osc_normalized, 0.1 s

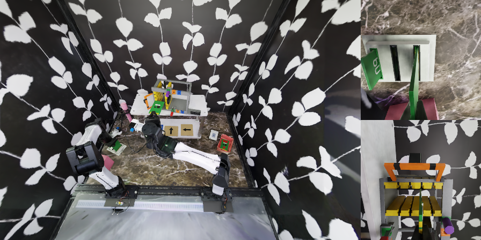R 304 84 438, 99 14 0, 0 0 100, 3. L 285 431 101, 4 -1 -100, -40 -92 0, 3. Camera -125 -57 908, 64 0 -77, 2 -100 2

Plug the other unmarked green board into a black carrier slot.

[0.000, 0.000, 0.000, 0.000, 0.000, 0.000, 1.00, -0.001, 0.002, -0.005, 0.000, 0.000, 0.000, 1.00]
